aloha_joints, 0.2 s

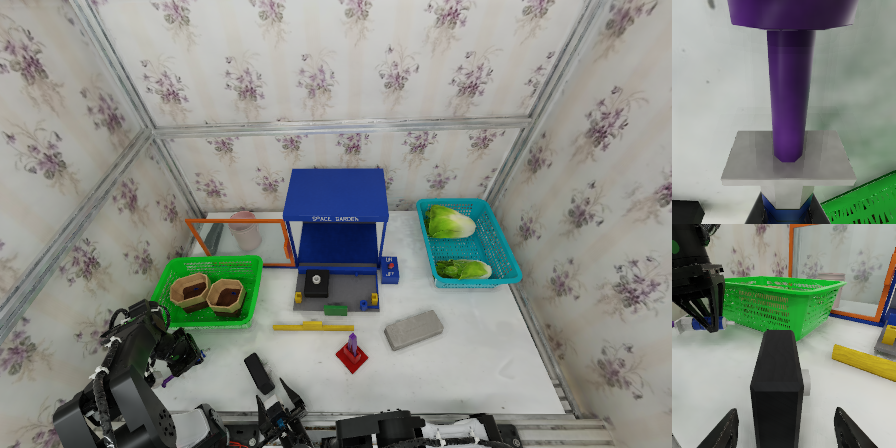R joints 97 140 59 80 61 1, 95 180 55, 82 57 0, 57 -82 2, 61. L joints 35 79 42 -53 10 -96, 180 395 49, 11 -13 -98, 75 66 0, 22. Camera -60 -4 860, 66 2 -75, 0 -100 -3
[0.608, 1.375, 0.732, -0.931, 0.166, -1.684, 0.23, 1.684, 2.444, 1.022, 1.388, 1.057, 0.018, 0.63]

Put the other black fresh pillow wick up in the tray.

[0.608, 1.375, 0.732, -0.931, 0.166, -1.684, 0.15, 1.628, 2.476, 1.103, 1.344, 0.982, 0.007, 0.63]
